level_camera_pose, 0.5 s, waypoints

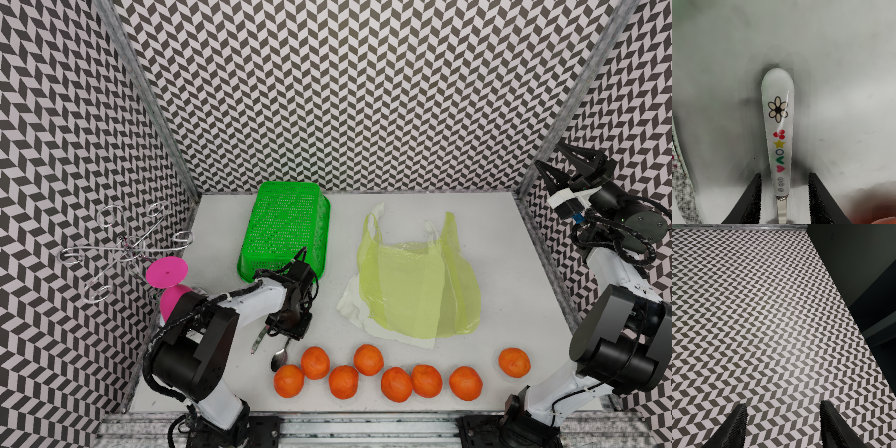R 409 447 521, -73 -30 62, 26 -95 -15, 50. L -126 890 352, 1 100 1, 93 0 -36, 35. Camera 903, -1 78 63, 100 1 0
R602612380427470562526405485050 L469722338501600501593500464035

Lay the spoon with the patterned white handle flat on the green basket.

L468724338500600500594500465000
